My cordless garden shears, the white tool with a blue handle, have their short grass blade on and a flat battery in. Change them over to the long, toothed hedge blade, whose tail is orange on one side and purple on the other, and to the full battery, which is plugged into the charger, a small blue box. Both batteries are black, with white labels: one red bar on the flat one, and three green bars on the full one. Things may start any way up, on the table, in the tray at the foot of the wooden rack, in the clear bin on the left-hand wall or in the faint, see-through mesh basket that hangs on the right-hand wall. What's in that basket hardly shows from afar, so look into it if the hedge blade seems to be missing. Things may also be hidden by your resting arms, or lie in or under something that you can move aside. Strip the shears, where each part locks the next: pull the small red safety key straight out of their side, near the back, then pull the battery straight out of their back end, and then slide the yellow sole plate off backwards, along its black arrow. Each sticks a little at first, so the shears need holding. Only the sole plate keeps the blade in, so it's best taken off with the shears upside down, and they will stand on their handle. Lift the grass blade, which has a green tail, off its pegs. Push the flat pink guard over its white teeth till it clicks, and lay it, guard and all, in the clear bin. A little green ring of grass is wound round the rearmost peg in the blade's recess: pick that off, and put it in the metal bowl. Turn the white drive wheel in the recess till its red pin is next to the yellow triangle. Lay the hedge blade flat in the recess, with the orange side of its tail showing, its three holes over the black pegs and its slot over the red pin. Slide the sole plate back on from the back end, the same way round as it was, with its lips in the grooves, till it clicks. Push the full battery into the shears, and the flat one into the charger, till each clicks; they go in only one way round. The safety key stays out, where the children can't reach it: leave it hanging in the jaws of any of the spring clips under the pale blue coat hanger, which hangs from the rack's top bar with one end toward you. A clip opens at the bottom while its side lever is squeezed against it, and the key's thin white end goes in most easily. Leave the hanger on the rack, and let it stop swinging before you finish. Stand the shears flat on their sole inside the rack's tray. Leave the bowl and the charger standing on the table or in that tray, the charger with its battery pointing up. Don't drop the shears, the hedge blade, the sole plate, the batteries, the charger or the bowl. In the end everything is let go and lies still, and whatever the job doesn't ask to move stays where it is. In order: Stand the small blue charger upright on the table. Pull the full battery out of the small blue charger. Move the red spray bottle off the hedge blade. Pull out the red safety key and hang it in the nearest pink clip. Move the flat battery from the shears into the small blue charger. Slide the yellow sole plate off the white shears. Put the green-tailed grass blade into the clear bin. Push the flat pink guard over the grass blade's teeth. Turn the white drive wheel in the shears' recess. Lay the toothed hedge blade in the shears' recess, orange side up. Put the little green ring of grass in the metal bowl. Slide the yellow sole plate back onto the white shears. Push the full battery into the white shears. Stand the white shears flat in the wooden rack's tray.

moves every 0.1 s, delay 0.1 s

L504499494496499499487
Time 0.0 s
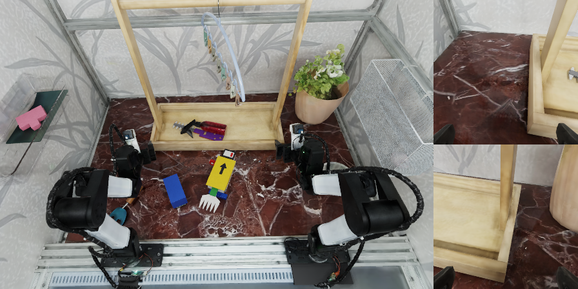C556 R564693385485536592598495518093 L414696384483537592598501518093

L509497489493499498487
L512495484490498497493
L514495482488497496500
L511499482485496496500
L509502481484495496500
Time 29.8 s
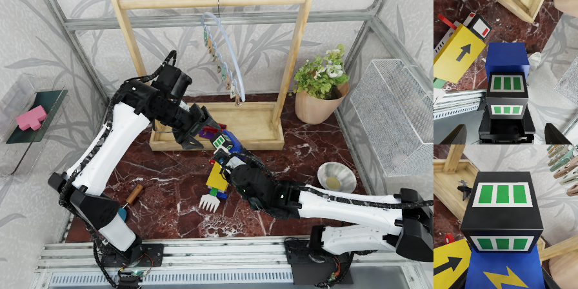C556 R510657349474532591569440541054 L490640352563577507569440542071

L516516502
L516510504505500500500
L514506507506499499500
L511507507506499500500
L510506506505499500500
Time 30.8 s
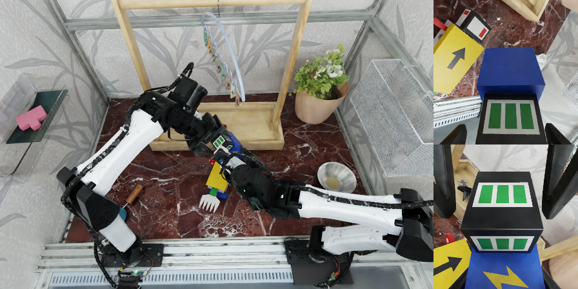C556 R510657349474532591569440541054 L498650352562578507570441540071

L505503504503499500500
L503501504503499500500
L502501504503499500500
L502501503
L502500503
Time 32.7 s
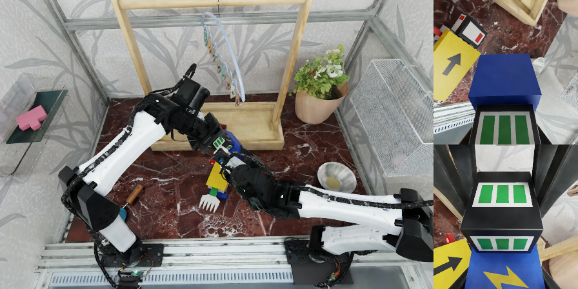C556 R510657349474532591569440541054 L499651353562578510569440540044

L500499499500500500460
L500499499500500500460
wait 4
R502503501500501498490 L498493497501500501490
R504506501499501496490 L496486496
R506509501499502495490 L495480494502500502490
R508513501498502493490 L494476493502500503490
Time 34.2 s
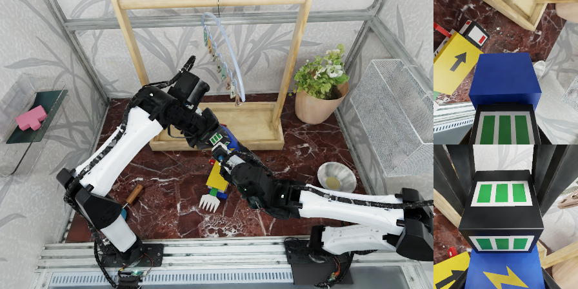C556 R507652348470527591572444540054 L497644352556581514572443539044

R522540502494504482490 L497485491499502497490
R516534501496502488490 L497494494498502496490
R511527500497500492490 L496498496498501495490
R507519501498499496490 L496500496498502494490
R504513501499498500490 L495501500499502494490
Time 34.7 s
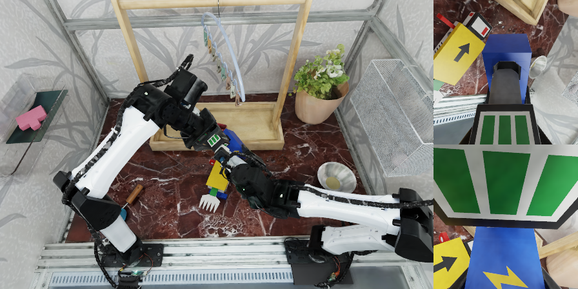C556 R512658350477532592569439539054 L495642349557582511573444540044

R502510501500497501490 L498499502500502493490
R502510499499496500490 L502497504501502494490
R501509498499496499490 L504495505502502494490
R502509497499497499490 L505494505502502495490
R502510497498497498490 L504495505502501495490
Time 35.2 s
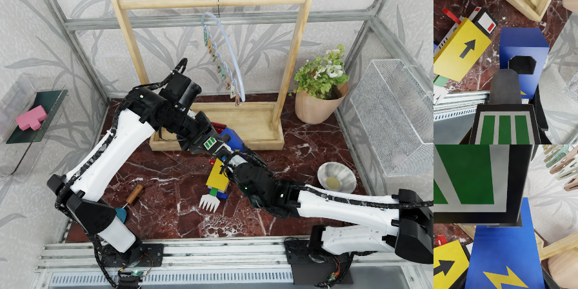C556 R512659351475530592571441538054 L493643347559581509572444541044

R503512497498497497490 L504495505502501496490
R503512497498497497490 L503496505502501497490
R502510497498498497490 L502497503
R501506498 L502498502
R500503499 L501499501
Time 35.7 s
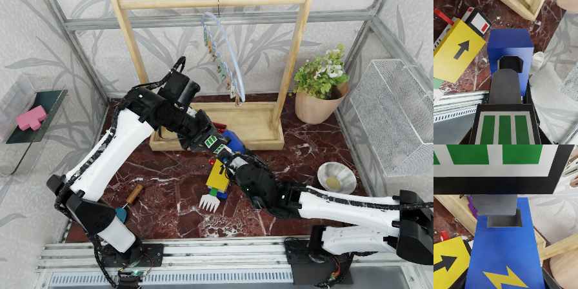C556 R512661351474532591570441540054 L494642349561578509570441539044

R501502499
R501502499
R501502500
R501502500
hold
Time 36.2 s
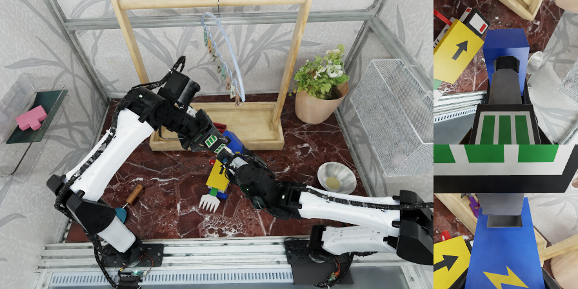C556 R512661350474532591569441541054 L494642349562578509570440539044

hold
hold
hold
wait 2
L486505503505500502490
L472511506509500505490
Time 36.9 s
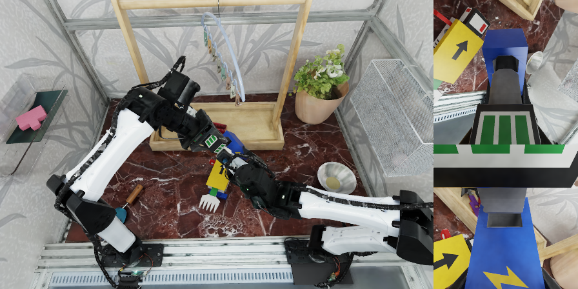C556 R512661350474533591569440541054 L494642349562578509570440539044

L466513507511500506490
L463515510515501507490
L465519513517502508490
L464524515518503509490
L463524517518503510490
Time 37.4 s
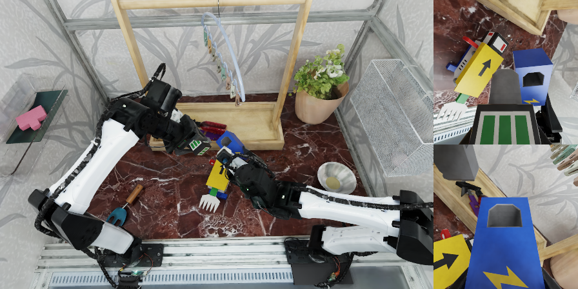C556 R512661350474533591569440541054 L481648350556580519574440532044

L463523519519503509490
L464521519520503509490
R487504503498495501490 L464521519520503509490
R473508506495491502490 L464520519520504510490
R461511508493487503490 L464520520520504510490
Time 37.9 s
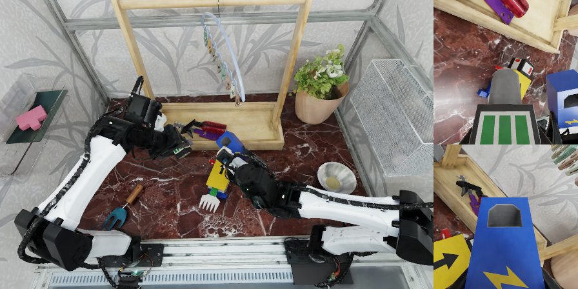C556 R512662351473534590568440543054 L465658354549581533580444520044

R452508508492484506490 L464521520520504510490
R448502507492482509490 L464521520521504510490
R447498507492482510490 L465519520521504510490
R446499507492481510490 L465518521521504510490
R446501506492481510490 L465517522521504510490
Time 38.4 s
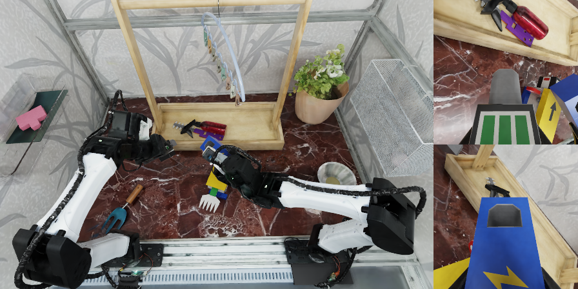C556 R498670355460545580560447560054 L450668359541578548586450508044

R447502506492481510490 L465516521521505510490
R446503505492481510490 L466515520521506510490
R445502505493481510490 L467514520522506510490
R445502505493481511490 L469513521522506509490
R446503504493480511490 L469513521522507509490
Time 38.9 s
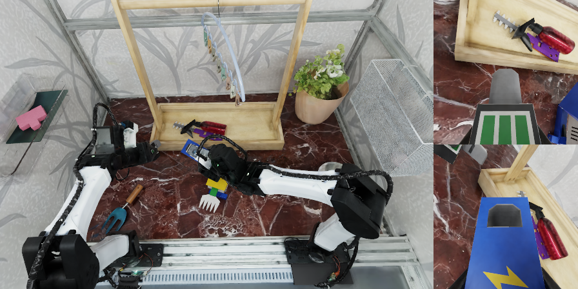C556 R482677358444552564550460577054 L434679364532572562592460499044

R447504505492480510490 L468512522522507510490
R447505504492480510490 L468512522522507510490
R446506504493480510490 L468514522521507510490
R447508502493480510490 L469514521522507510490
R448510502492480510490 L468513521522507511490
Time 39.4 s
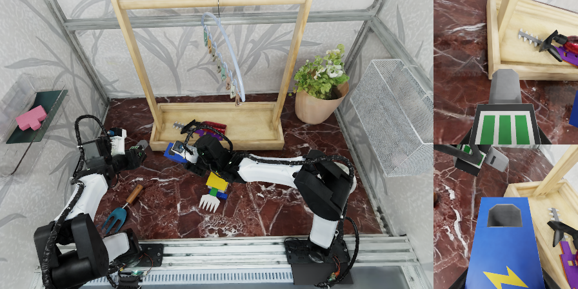C556 R465685363431555546537473589054 L418688368527562574595470491044

R461503499495484509490 L480504517518507508490
R462503499495484509490 L480502517519507509490
R460505499494483509490 L478502518520507509490
R452509503493482509490 L470512516520506510490
R464509500494485507490 L479509512515505508490
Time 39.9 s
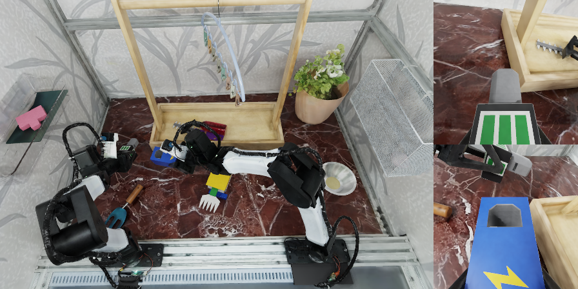C556 R451691365421554530524483596054 L406694373524551583597481483044

R466513497493484506490 L480506512517506509490
R465514495492483506490 L479502514519506509490
R460515498492482506490 L474509513519505509490
R470516495492485504490 L480507510515505508490
R481520491493487502490 L489503509514505508490
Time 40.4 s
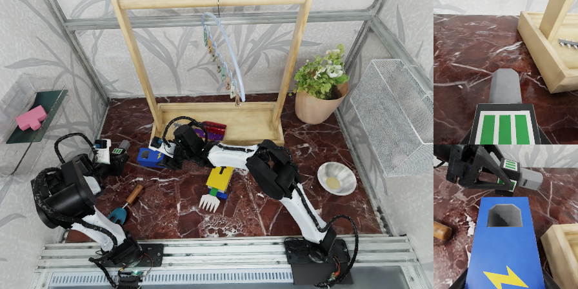C556 R437697369415550515512491599054 L395703376522541588597490480044

R487520490494489502490 L495500509513505507490
R488518491495490502490 L496503508511504505490
R489517493496491502490 L496505505508503504490
R490513493497492503490 L496503504507503504490
R492508493497493503490 L497499504506502503490
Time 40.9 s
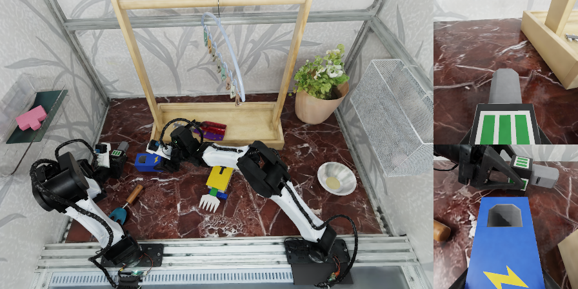C556 R433704369414551506505496600054 L392708378523535591597496477044

R494507493498494503490 L499500503505502502490
R494506494499494503490 L500503502504502502490
R494507495499495503490 L501506502503502501490
R494508495499495503490 L501508501
R493507495499495504490 L501505501
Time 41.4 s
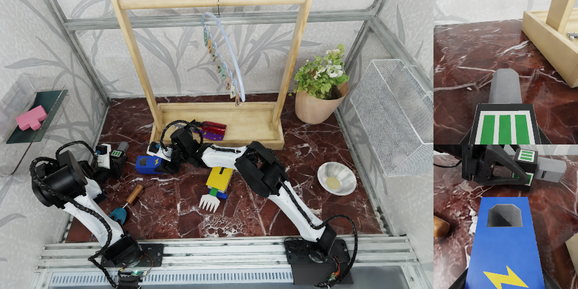C556 R433707368415552504503498600054 L392709379523533592597498476044

R494504495499495504490 L500502501503501501490
R494504495499495503490 L500500501503501501490
R495503494499495503490
R495504494499495503490
R495503494499495503490
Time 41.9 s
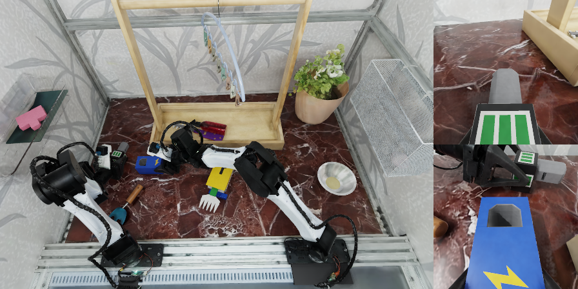C556 R433708369414551504503497600054 L392710379523532592597500476044

R495503494499496503490
R496503495499496502490
R497502495499497501490
R498502496
R499501497
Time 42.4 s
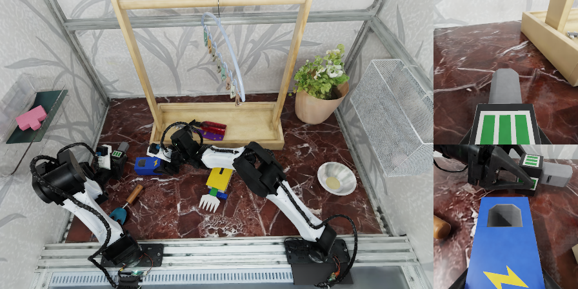C556 R431709368413548501500498600054 L392710379524530592597501475044

hold
hold
hold
R501501500500500499539 L501501500499500499527
R501501501500500499539 L501501500499500499527
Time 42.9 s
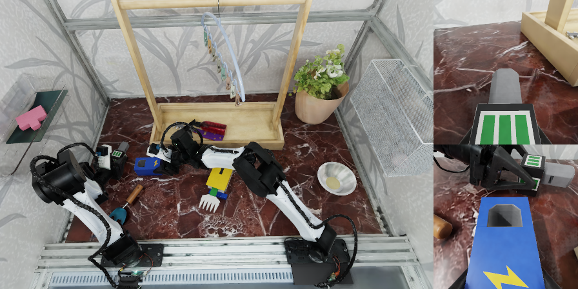C556 R431709367412548500499498600057 L392710379524530592597501475045

R501501501500501499533 L501501500499500499524
R502505499 L500502499
R503507499 L500502499
R504507500 L500502500
R504507500 L500502500
R504507500 L500502500
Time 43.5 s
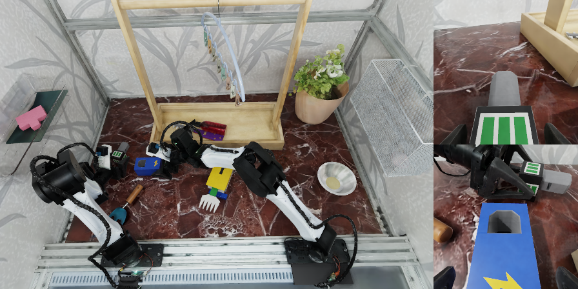C556 R431707368412547500499497600092 L392710379524530592597501475070

R503506500 L500502499
R515489499 L502483500
R526472498 L504463500499501501500
R532456492498508499500 L511443503500504504500
R529432493500514502500 L518436505500507507500
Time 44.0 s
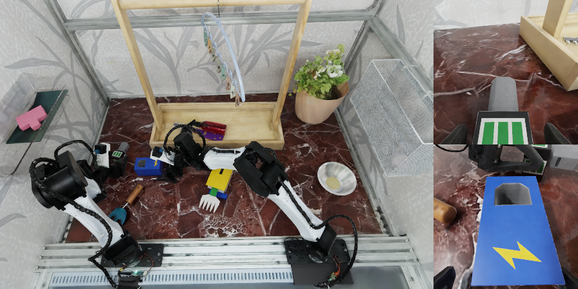C556 R437712365415553500501502600092 L392703379524530592597500475070

R520429493501518504500 L525452506496509507500
R513440495500519504500 L531470504492510507500
R510459493499519503500 L531481502490509507500
R506477495498514501500 L520494499492506505500
R509476496498515501500 L522492502493507508500
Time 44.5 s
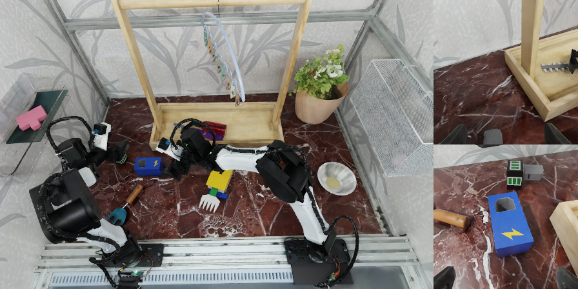C556 R446695362417554516520503598092 L401681383533532589592510463070

R511467496498518502500 L527491505494510511500
R513463494498517502500 L527487507496510512500
R514456492498520502500 L532484508498513515500
R516457492498522502500 L534488508498513517500
R516469493497519501500 L526494506498510514500
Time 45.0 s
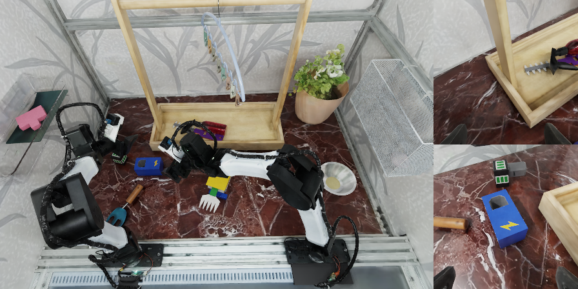C556 R451689359423556530539505592092 L412676386541540582585516449070

R518471492496520500500 L530496506498512515500
R522471492495523499500 L531499507497513516500
R519475493496519499500 L524499507498510514500
R521470491497520499500 L528502509498512515500
R524468491496523499500 L530508509496513516500
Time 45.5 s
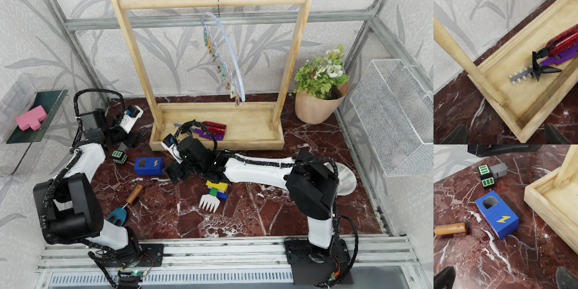C556 R456681355432560543558508581092 L425672390548548574571528436070

R520473493497519499500 L523507508497510513500
R520465493497521501500 L528505509497512514500
R522460493498523501500 L531506508497514516500
R518463495499520502500 L523505508497511514500
R520462492499521502500 L528506508497513515500
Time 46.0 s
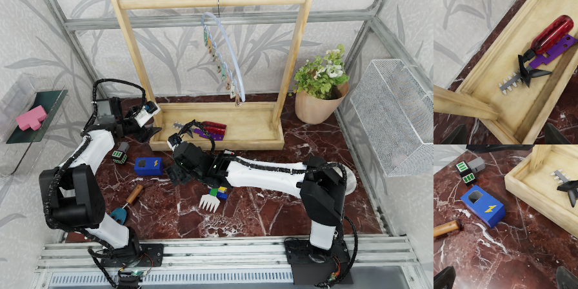C556 R463677351447566553575509565092 L437672395551557564555536424070

R525464492498524501500 L530507507496514516500
R522469494498520500500 L522507507497511514500
R524469492498521500500 L527508506497512515500
R528472491497523499500 L530510505496514516500
R524476492498519500500 L523509506497511513500
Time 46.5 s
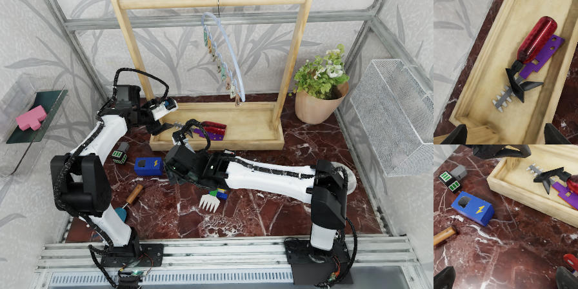C556 R468669347460569561588510546092 L449672399552567554536541416070

R525480491498521499500 L527511506497513514500
R529488490497524497500 L529514504496514516500
R524489492498520497500 L522512505497511514500
R525497491498521496500 L525516505497513515500
R529505490497522495500 L527522503496514516500
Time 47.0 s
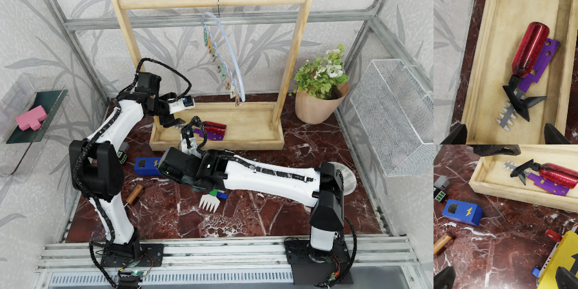C556 R474663343474572565596512525092 L461673404549575545515543411070

R525505492498519495500 L523519505497512514500
R524508491498519495500 L522528504496512514500
R524511492499520496500 L522534501495512514500
R523513492499520496500 L523535505496512514500
R523519491499519496500 L522541504497512514500
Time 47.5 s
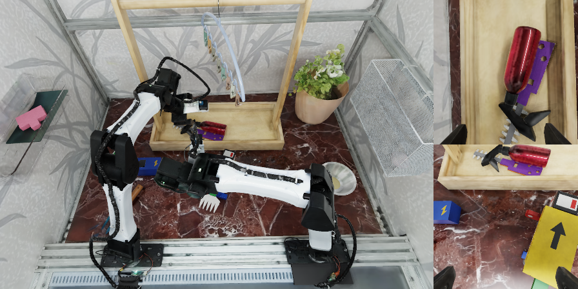C556 R481668339492576564600509502092 L472680408544582535496541409070

R522522491499519496500 L521543502497512513500
R521523491500518496500 L517541502498511512500
R520522493501515495500 L513532503498508510500
R520521493501513494500 L506520501499506507500
R518518495501511495500 L502510499500503505500
